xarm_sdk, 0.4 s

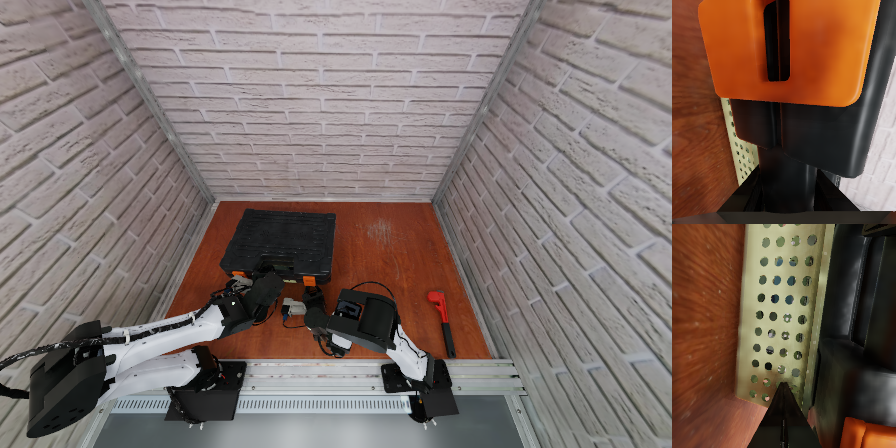R 271 27 60, 95 29 -14, 11 10 99, 0. L 282 160 126, 87 9 -49, 50 -4 87, 38. Camera -48 -61 800, 63 0 -78, 0 -100 1
right.set_servo_cartesian([271.4, 27.0, 60.1, 97.8, 3.8, 107.4])
right.set_gripper_position(0)
left.set_servo_cartesian([281.9, 159.7, 126.4, 119.5, -4.5, 93.3])
left.set_gripper_position(357)

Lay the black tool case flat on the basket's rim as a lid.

right.set_servo_cartesian([269.3, 29.1, 60.1, 97.8, 3.7, 107.7])
left.set_servo_cartesian([274.1, 161.3, 124.9, 118.2, -6.2, 93.9])
left.set_gripper_position(261)
